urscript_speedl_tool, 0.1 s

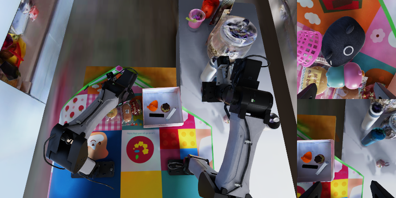R 245 586 244, -1 87 49, 100 -1 3, 71. L -135 801 291, -17 94 29, 89 2 46, 82. Camera 889, 1 94 33, 100 -1 0

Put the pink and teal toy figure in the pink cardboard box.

speedl(in_tool([0.000, 0.000, 0.000, 0.00, 0.00, 0.00]), a=5) # right
rq_move(57) # right
speedl(in_tool([-0.015, 0.002, 0.046, 0.00, 0.00, 0.00]), a=5) # left
rq_move(27) # left
